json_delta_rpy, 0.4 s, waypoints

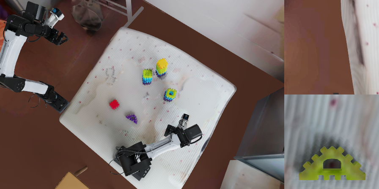R 265 -420 73, 26 8 -96, 26 -97 -1, 93. L 274 352 315, 48 0 -88, 0 -100 0, 94. Camera 30 -353 1234, 25 18 -95, 60 -80 0

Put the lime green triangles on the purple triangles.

{"right": {"position": {"x": 4.1, "y": 0.1, "z": -58.5}, "rotation": {"roll": 0.0, "pitch": 0.1, "yaw": -0.4}, "grip": 1.00}, "left": {"position": {"x": 0.1, "y": -0.2, "z": 0.2}, "rotation": {"roll": 0.0, "pitch": 0.0, "yaw": -0.1}}}
